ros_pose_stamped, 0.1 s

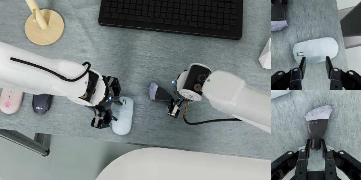R 366 -63 18, 5 15 -99, 95 -31 0, 27. L 313 96 52, -2 -28 -96, -97 23 -5, 43. Camera 94 25 981, 29 2 -96, 8 -100 0
right_pose: {position: {x: 0.3658, y: -0.0630, z: 0.0184}, orientation: {x: -0.805, y: -0.588, z: -0.063, w: 0.046}}
right_gripper: {position: 0.0273}
left_pose: {position: {x: 0.3127, y: 0.0962, z: 0.0521}, orientation: {x: 0.611, y: -0.779, z: 0.104, w: 0.094}}
left_gripper: {position: 0.0427}

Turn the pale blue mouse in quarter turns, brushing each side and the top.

right_pose: {position: {x: 0.3658, y: -0.0430, z: 0.0187}, orientation: {x: -0.805, y: -0.589, z: -0.064, w: 0.047}}
right_gripper: {position: 0.0000}
left_pose: {position: {x: 0.3083, y: 0.0975, z: 0.0443}, orientation: {x: 0.679, y: -0.722, z: 0.108, w: 0.082}}
left_gripper: {position: 0.0422}
